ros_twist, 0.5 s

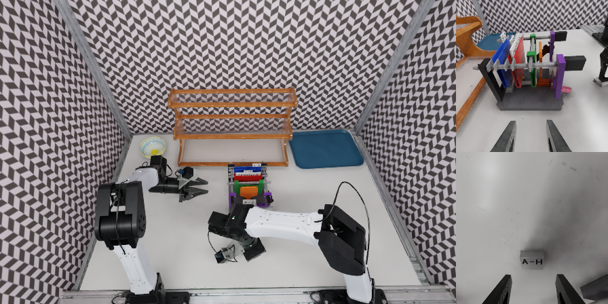R 158 -3 45, 7 -21 -97, 91 40 -2, 48. L 351 163 121, 8 -96 -27, -99 -6 -8, 33. Camera -104 64 875, 64 1 -77, -1 -100 -2

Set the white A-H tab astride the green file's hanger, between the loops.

right_twist: {linear: {x: 0.000, y: 0.000, z: -0.001}, angular: {x: 0.00, y: 0.00, z: 0.01}}
right_gripper: {position: 0.048}
left_twist: {linear: {x: 0.000, y: 0.000, z: 0.000}, angular: {x: 0.00, y: 0.00, z: 0.00}}
left_gripper: {position: 0.033}
